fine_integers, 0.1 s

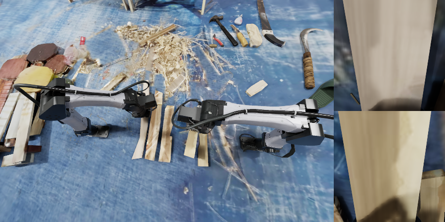R 46 -112 108, -1 3 -100, -16 -99 -2, 45. L 121 182 22, 4 -1 -100, 9 -100 1, 45. Camera -80 -6 716, 32 7 -94, 9 -100 -4
4641,-11232,10840,-31077,2441,194,4501,12110,18156,2236,31275,1401,624,4480

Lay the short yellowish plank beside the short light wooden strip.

3142,-8965,9854,-31334,1191,-100,0,11829,18409,1938,31317,1421,274,0
